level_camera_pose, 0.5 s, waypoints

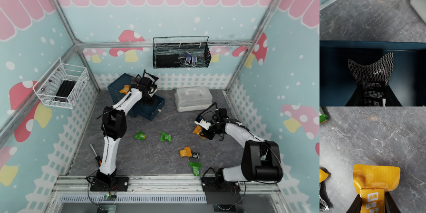R 275 791 419, -39 88 27, 60 2 80, 30. L -67 745 637, 20 90 38, 86 2 -51, 30. Camera 859, 0 78 63, 100 0 0
R569698355461588527560502580030 L483686409520590538586502449030

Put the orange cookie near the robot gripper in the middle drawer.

R569697355460587528560501580000 L485690409522591536585500448044
